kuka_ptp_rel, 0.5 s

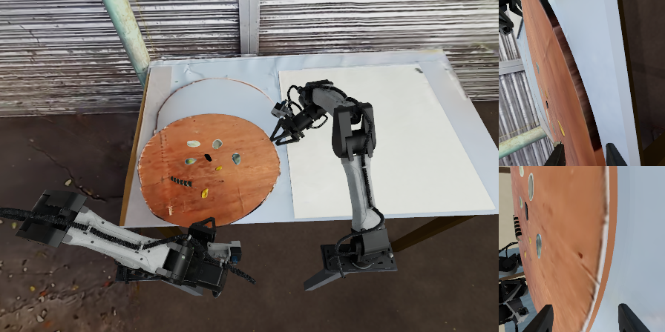R joints 10 150 122 -84 -57 -26, 402 -88 39, -34 79 -51, 22 -46 -86, 50. L joints -107 63 23 -47 -56 4, 92 129 74, 78 -27 -56, -53 20 -83, 33. Camera -151 24 860, 48 -1 -88, -4 -100 0

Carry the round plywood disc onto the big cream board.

R: PTP_REL {A1 0.47, A2 -0.85, A3 -1.63, A4 1.89, A5 -0.15, A6 1.03}
R: GRIP(50.0)
L: PTP_REL {A1 -0.02, A2 0.25, A3 0.01, A4 0.12, A5 -0.03, A6 -0.12}
L: GRIP(32.4)
